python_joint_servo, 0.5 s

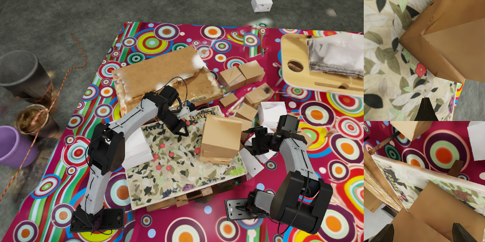R joints -25 77 42 -40 -37 60, 269 -321 96, 44 47 -77, -85 -5 -52, 64. L joints -37 134 113 -62 44 18, 312 -68 94, -35 -61 -71, -71 -32 62, 0. Camera -45 -33 933, 45 -2 -89, -7 -100 -1
right.servo_j([-0.429, 1.346, 0.729, -0.694, -0.648, 1.045])
right.gripper.move(0.064)
left.servo_j([-0.642, 2.342, 1.968, -1.084, 0.766, 0.310])
left.gripper.move(0.000)

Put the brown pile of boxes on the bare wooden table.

right.servo_j([-0.429, 1.345, 0.729, -0.694, -0.649, 1.045])
left.servo_j([-0.642, 2.338, 1.976, -1.082, 0.771, 0.320])
